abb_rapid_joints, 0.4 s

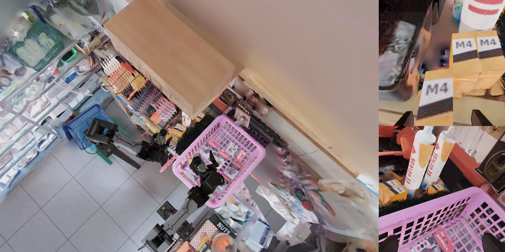R joints 0 65 37 2 -46 -42, 324 -187 213, 62 72 -31, 78 -51 36, 81. L joints -64 110 53 -10 -55 -64, 283 46 41, 84 16 -52, 21 -98 3, 55. Camera 120 -297 1501, 20 19 -96, 70 -71 0
T_ROB_R: MoveAbsJ [0.0,65.4,36.8,2.2,-46.1,-42.1], vmax, fine, tool0;
T_ROB_R: g_MoveTo 81.1;
T_ROB_L: MoveAbsJ [-64.0,110.0,53.0,-9.5,-55.4,-64.4], vmax, fine, tool0;
T_ROB_L: g_MoveTo 54.7;

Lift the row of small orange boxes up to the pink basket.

T_ROB_R: MoveAbsJ [0.0,65.3,36.8,2.2,-46.1,-42.1], vmax, fine, tool0;
T_ROB_R: g_MoveTo 81.9;
T_ROB_L: MoveAbsJ [-63.5,110.2,51.7,-8.6,-54.3,-62.2], vmax, fine, tool0;
T_ROB_L: g_MoveTo 54.0;
